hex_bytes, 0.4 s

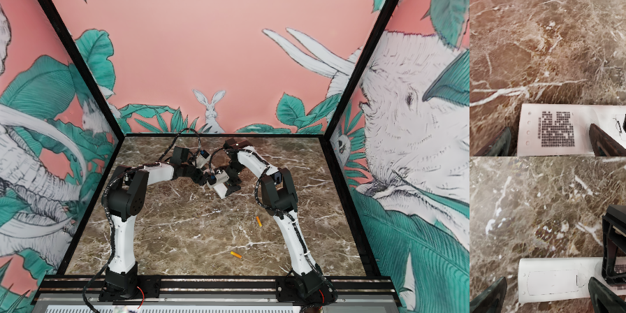R -55 837 508, -46 86 -20, -56 -10 82, 86. L -128 855 596, 66 66 36, 58 -15 -80, 81. Camera 880, 0 77 63, 100 0 0

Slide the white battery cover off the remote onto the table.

8008008008008008000CD7F77FE7FE80F80280A338
